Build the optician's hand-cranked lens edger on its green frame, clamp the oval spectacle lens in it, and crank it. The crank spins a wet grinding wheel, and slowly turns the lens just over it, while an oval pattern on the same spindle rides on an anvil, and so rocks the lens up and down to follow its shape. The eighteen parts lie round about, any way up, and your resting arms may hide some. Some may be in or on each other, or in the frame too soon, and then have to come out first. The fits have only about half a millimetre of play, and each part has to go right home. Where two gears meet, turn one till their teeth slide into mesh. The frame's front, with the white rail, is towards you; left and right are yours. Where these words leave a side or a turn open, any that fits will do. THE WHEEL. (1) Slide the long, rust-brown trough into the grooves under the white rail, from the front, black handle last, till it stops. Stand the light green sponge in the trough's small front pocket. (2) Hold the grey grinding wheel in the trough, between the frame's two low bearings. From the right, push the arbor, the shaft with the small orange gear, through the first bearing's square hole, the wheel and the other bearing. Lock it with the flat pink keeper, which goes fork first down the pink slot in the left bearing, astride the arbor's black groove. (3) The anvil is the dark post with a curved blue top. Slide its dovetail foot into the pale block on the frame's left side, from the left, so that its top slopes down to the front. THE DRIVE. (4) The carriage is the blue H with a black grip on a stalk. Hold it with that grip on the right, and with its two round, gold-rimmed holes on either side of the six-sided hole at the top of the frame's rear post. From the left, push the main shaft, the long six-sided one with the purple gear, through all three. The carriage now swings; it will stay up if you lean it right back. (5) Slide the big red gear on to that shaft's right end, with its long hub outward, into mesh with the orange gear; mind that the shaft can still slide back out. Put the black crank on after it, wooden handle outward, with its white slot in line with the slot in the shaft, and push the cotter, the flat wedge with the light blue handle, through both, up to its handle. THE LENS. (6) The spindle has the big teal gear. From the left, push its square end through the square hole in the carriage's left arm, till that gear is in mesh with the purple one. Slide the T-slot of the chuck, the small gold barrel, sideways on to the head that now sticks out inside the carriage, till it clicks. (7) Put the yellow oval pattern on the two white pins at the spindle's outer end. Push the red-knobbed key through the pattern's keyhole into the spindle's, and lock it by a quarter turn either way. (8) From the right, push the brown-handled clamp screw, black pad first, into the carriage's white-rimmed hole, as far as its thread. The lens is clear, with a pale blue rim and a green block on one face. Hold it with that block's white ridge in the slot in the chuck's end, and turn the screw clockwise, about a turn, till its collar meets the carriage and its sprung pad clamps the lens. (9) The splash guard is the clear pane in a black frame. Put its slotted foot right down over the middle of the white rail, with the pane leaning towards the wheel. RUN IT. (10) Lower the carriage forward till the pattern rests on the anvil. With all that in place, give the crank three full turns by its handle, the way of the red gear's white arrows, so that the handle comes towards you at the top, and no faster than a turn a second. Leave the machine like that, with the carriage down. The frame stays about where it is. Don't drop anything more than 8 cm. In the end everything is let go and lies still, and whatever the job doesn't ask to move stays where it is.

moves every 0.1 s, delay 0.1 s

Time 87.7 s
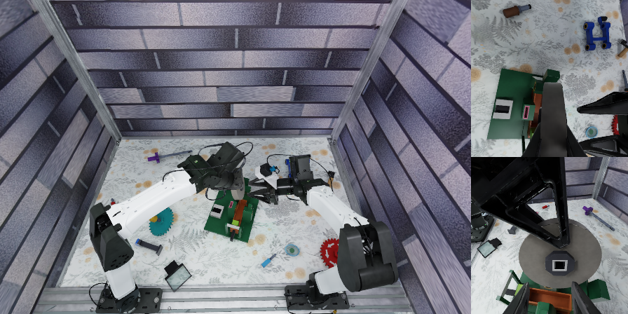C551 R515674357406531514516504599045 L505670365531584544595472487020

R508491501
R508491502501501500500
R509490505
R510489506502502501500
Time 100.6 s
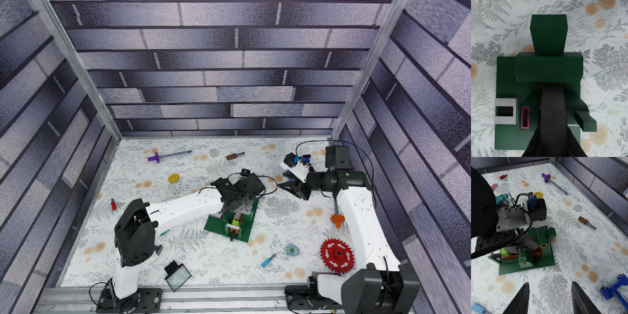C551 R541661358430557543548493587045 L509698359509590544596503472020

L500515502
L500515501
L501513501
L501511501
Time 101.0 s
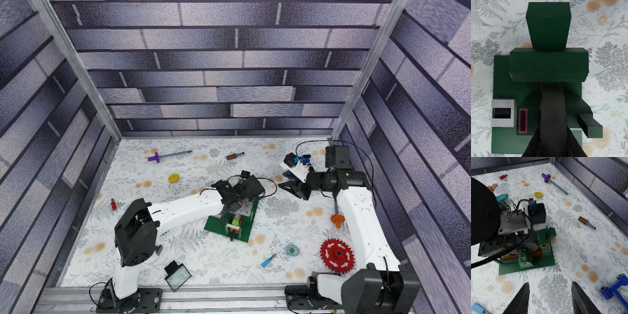C551 R541661358430557543548493587045 L508701358510590543596503472020

L500509501
L501510501
L501510501
L500510501
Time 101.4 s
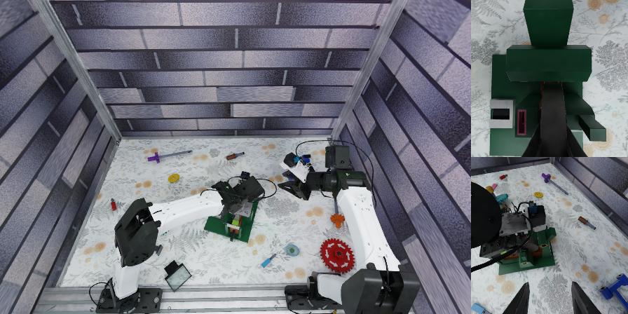C551 R541661358430557543548493587045 L508702358510589544596503472020

L500511501499500500490
L500510501
L500509501
L500507501
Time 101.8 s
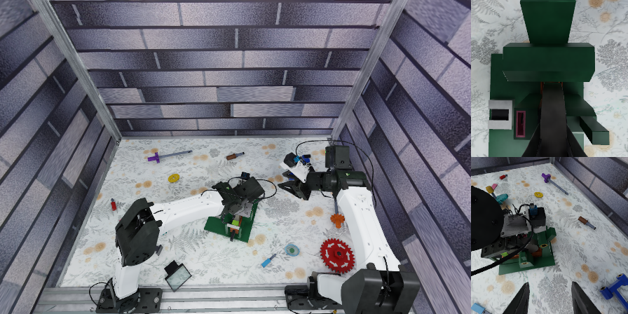C551 R541661358430557543548493587045 L508703358509590543596503472020

L500505501
L500505501
L500505501
L500505500
L500504500
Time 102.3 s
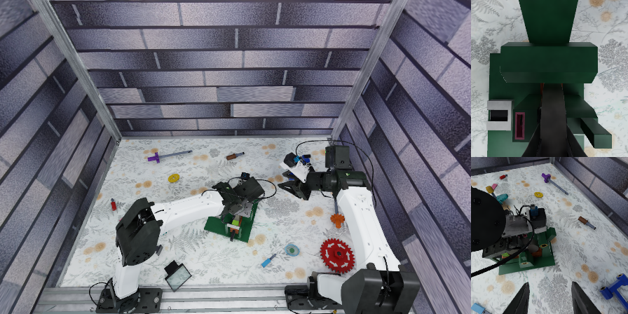C551 R541661358430557543548493587045 L508704359510590543596503472020

L500502499
hold
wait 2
R511513498494507491500
R522526496489514482500
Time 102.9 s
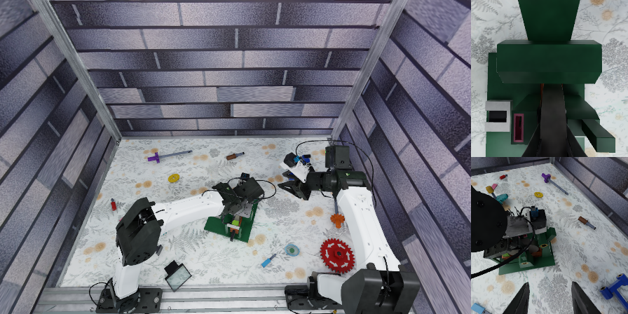C551 R541661358431558544549493587045 L508705359510590543596503472020

R535538494483522473500
R542545490480526468500
R545545488479527465500
R547544487479528465500
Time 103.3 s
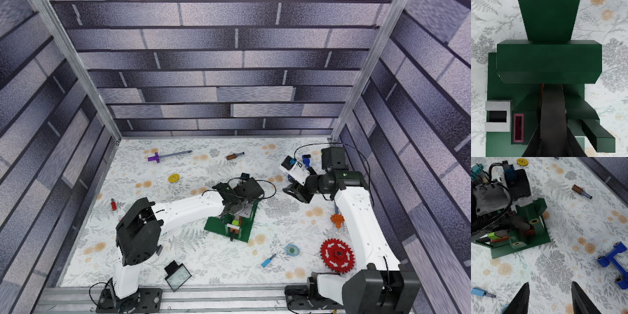C551 R549673357457579543563492578045 L508705359510590543596503472020

R548542487480528464500
R548543487480528464500
R548542486480528464500
R547539486481527464500
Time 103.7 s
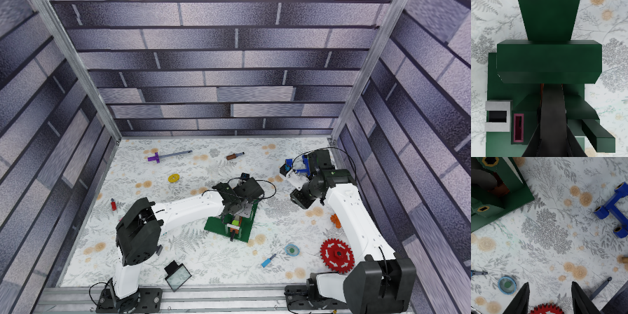C551 R559686355493595531575485564045 L508705359510590543596503472020

R547537486482527464500
R545535486482526464500
R543532486483524465500
R541530486483522466500
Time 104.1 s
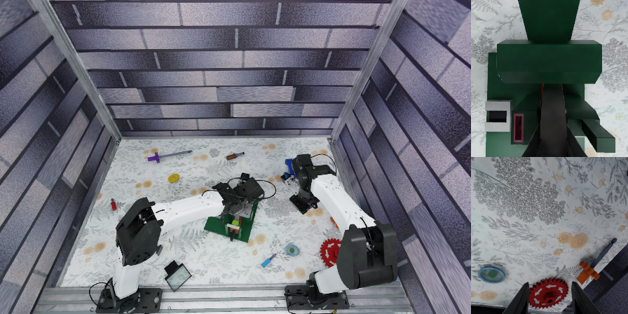C551 R569701353526596508582473550045 L508705359510590543596503472020

R537524487485519468500
R533520488486516471500
R528512491489512475500
R525507495491510478500
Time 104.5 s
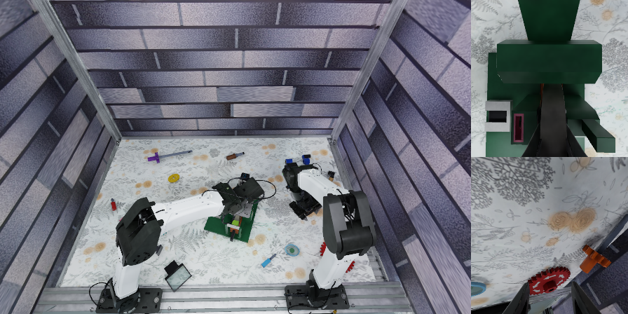C551 R577713349548586484583462541045 L508705359510590543596503472020

R520501499493506482500
R517500499493504486500
R514495499495501489500
R511491498496500491500
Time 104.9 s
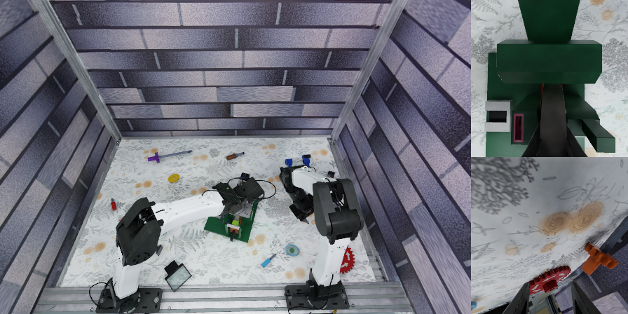C551 R579717349554581477581456538045 L508705359510590543596503472020

R510488499497499492500
R510488499497498493500
R510489499497498493500
R510490498497498493500
